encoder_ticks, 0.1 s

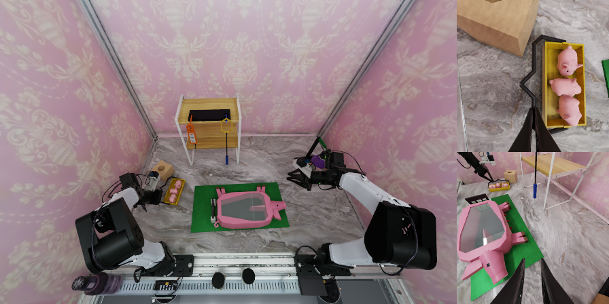R joints -10 86 53 -34 -55 -63, 328 -225 154, 36 76 -53, 90 -43 0, 25. L joints 32 89 42 -25 21 35, 285 413 39, 45 -14 -88, -13 -99 9, 6. Camera -51 64 797, 63 0 -77, 0 -100 0
1939,3031,2656,1659,1423,1330,25,2416,3057,2529,1765,2287,2445,6

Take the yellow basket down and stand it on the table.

1937,3034,2663,1639,1420,1326,25,2418,3067,2533,1726,2318,2464,0
